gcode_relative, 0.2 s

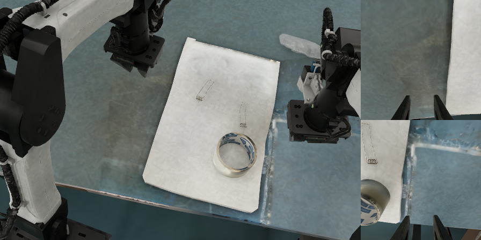R 329 -165 108, 1 0 -100, 28 -96 0, 31. L 361 195 108, 1 0 -100, -2 -100 0, 31. Camera -2 -2 719, 42 11 -90, 33 -94 4

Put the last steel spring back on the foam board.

M2
